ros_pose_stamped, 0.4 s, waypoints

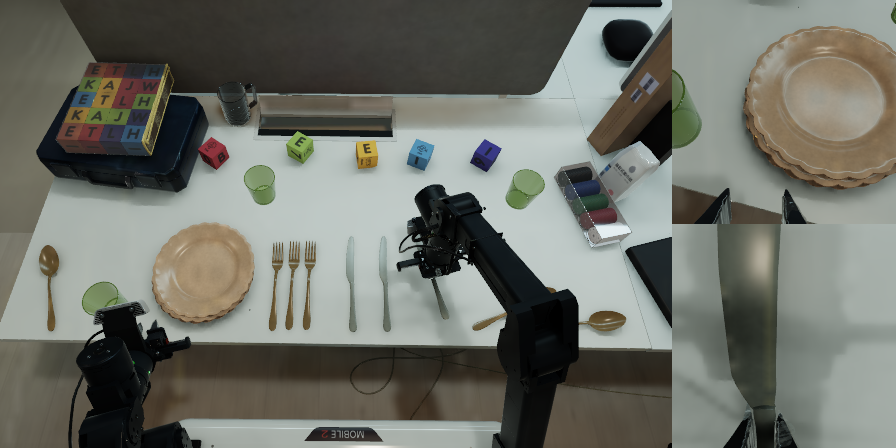R 366 -184 57, -5 -2 -100, 25 -97 0, 10. L 206 357 154, 77 20 -61, 26 -97 1, 24. Camera -2 4 958, 47 2 -88, 3 -100 -1
right_pose: {position: {x: 0.3661, y: -0.1837, z: 0.0574}, orientation: {x: 0.991, y: 0.128, z: -0.027, w: 0.005}}
right_gripper: {position: 0.0096}
left_pose: {position: {x: 0.2062, y: 0.3568, z: 0.1536}, orientation: {x: -0.890, y: -0.117, z: -0.438, w: 0.054}}
left_gripper: {position: 0.0240}

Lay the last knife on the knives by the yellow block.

right_pose: {position: {x: 0.3516, y: -0.0661, z: 0.0477}, orientation: {x: 0.999, y: 0.020, z: -0.031, w: 0.000}}
right_gripper: {position: 0.0000}
left_pose: {position: {x: 0.2062, y: 0.3568, z: 0.1537}, orientation: {x: -0.890, y: -0.117, z: -0.438, w: 0.055}}
left_gripper: {position: 0.0244}
